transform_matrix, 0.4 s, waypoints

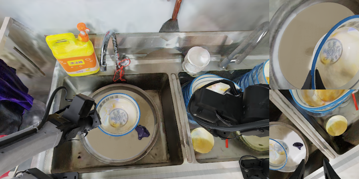R 165 -129 348, 18 -5 -98, -68 -73 -9, 31. L 226 251 180, 29 -25 -93, 28 -90 33, 5. Camera 64 119 846, 41 -6 -91, -6 -100 4
right matrix: 0.712 -0.678 0.184 0.165 -0.682 -0.730 -0.049 -0.129 0.167 -0.091 -0.982 0.348; gripper: 0.031
left matrix: 0.916 0.280 0.286 0.226 0.353 -0.903 -0.246 0.251 0.189 0.327 -0.926 0.180; gripper: 0.005

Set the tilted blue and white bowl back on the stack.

right matrix: 0.556 -0.827 0.088 0.187 -0.821 -0.562 -0.100 -0.186 0.132 -0.017 -0.991 0.364; gripper: 0.038
left matrix: 0.931 0.237 0.277 0.227 0.318 -0.900 -0.297 0.254 0.179 0.365 -0.914 0.143; gripper: 0.000
